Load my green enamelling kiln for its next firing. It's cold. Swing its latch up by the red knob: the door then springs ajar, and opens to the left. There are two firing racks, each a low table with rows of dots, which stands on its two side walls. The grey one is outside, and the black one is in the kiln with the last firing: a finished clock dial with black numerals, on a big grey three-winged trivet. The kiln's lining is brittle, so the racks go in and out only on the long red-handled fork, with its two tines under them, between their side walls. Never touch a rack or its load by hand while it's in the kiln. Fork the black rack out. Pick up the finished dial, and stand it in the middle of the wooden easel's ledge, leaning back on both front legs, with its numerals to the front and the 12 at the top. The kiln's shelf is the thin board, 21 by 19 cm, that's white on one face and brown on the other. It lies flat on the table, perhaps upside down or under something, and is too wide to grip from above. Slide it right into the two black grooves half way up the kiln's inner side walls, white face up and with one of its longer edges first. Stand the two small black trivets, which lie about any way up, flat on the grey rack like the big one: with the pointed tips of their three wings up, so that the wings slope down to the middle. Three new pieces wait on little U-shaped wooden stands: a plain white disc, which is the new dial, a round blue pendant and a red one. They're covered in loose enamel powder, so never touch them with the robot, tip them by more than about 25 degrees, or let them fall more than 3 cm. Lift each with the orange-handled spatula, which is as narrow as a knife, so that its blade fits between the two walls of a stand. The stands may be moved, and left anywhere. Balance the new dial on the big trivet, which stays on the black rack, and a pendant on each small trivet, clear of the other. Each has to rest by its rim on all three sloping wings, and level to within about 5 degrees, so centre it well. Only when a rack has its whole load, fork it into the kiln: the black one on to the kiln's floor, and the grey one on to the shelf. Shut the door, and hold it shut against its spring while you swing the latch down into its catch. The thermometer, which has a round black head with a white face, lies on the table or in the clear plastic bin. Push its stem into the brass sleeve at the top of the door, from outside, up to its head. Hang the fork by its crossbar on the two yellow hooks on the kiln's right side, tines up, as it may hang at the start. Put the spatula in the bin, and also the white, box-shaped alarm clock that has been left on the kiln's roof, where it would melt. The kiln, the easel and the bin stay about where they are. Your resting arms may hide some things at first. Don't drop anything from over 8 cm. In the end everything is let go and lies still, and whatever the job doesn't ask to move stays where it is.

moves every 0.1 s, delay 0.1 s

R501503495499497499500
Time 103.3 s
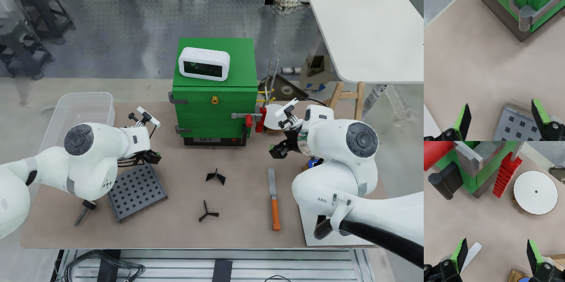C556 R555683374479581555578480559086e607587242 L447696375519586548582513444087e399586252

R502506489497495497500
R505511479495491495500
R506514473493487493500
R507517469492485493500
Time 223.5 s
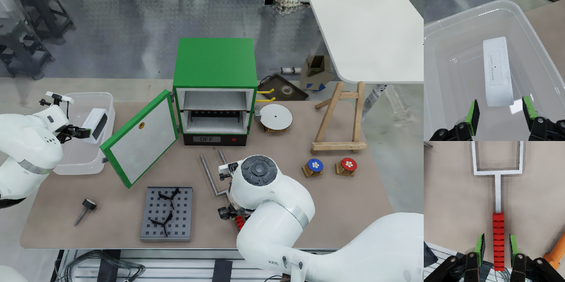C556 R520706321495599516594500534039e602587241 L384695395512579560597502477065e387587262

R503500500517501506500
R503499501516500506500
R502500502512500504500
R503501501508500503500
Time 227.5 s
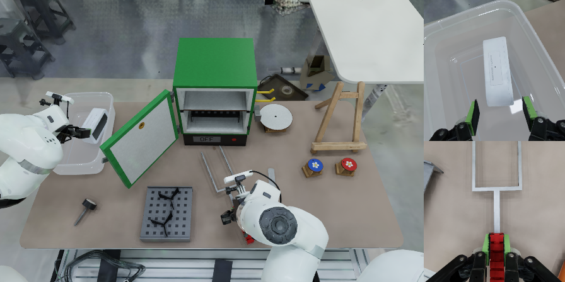C556 R519709325486590541594499534021e598588234 L384695395512579560597502477065e387587262

R498499501
R498498501
R499498501
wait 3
R494496499499502501490
R488492498498503501490
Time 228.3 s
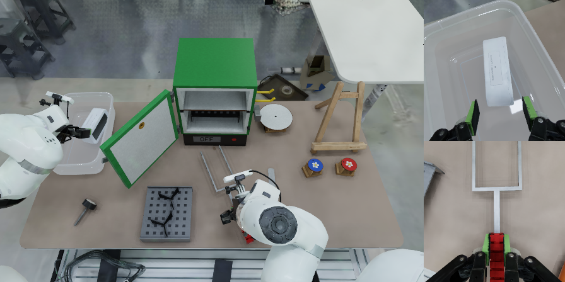C556 R518708326485590541594500533021e598588235 L384695395512579560597502477065e387587262

R476484496497507500490
R470479495496511500490
R469474498497514500490
R475474502499516499490
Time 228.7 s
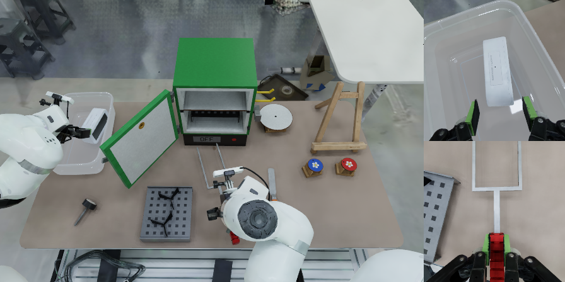C556 R507700324490592539598503519021e596588235 L384695395512579560597502477065e387587262

R482477507501515498490
R486479508502513498490
R492486508502509499490
R495491506502506499490
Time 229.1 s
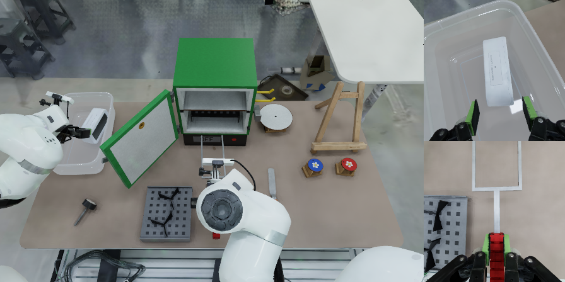C556 R502691327499591541600501501021e593588236 L384695395512579560597502477065e387587262

R498497502502503499490
hold
hold
hold
